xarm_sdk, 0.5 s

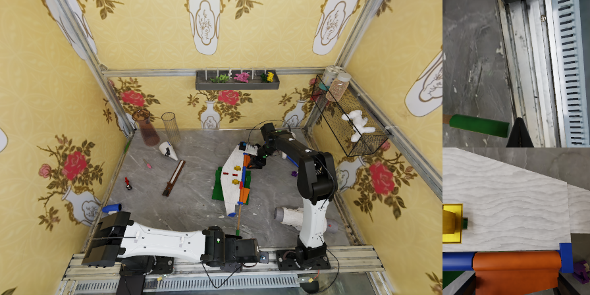R 422 -140 97, 11 50 -86, 98 -21 1, 70. L 12 -44 110, 13 -33 -93, -97 15 -19, 0. Camera -109 17 849, 64 -1 -77, -2 -100 0
right.set_servo_cartesian([421.5, -139.6, 96.9, 179.3, -30.7, 78.3])
right.set_gripper_position(634)
left.set_servo_cartesian([12.4, -43.8, 110.2, -168.4, -17.4, -102.3])
left.set_gripper_position(0)

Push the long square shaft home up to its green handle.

right.set_servo_cartesian([421.4, -139.3, 96.7, 179.3, -30.7, 78.3])
right.set_gripper_position(603)
left.set_servo_cartesian([20.0, -35.0, 98.2, -169.7, -15.4, -101.0])
